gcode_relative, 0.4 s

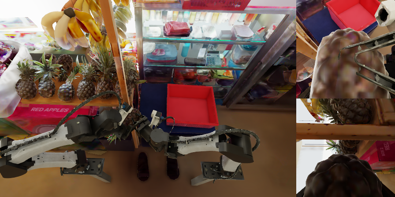R 186 99 857, 72 69 -3, 0 -4 -100, 78. L 160 126 858, 51 -48 -71, -65 -76 5, 82. Camera -154 16 1555, 55 2 -84, 3 -100 0

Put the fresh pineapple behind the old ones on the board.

T1 G91 G1 X0.5 Y-0.9 Z0.0 A-0.3 B0.1 C-0.6 S93.2
T2 G91 G1 X-0.3 Y0.4 Z-0.6 A-0.1 B0.5 C0.3 S41.9
